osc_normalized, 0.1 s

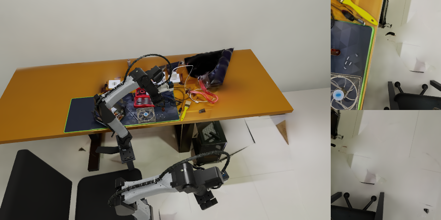R 275 -272 298, 44 0 -90, 1 -100 0, 93. L 265 282 285, 43 -1 -90, -1 -100 0, 81. Camera 24 -494 1152, 21 62 -76, 94 -33 0

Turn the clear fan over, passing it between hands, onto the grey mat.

[0.000, 0.000, 0.000, 0.000, 0.000, 0.000, -1.00, -0.024, 0.034, -0.071, 0.006, 0.044, -0.011, -0.46]
